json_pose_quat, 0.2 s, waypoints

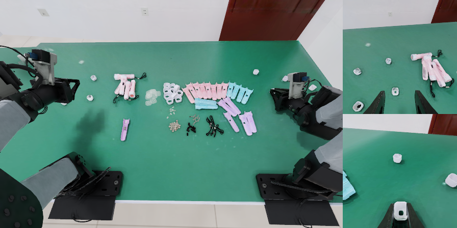R 367 -374 17, 91 24 -33, 26 -97 1, 18. L 292 398 146, 88 -11 -45, -12 -99 0, 43. Camera -68 43 522, 53 3 -85, 2 -100 -2
{"right": {"position": [0.367, -0.374, 0.017], "rotation": [0.073, -0.808, -0.110, -0.575], "gripper": 0.018}, "left": {"position": [0.292, 0.398, 0.146], "rotation": [0.032, 0.851, -0.051, 0.521], "gripper": 0.043}}

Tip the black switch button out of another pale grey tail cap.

{"right": {"position": [0.364, -0.368, 0.017], "rotation": [0.085, -0.806, -0.112, -0.575], "gripper": 0.015}}
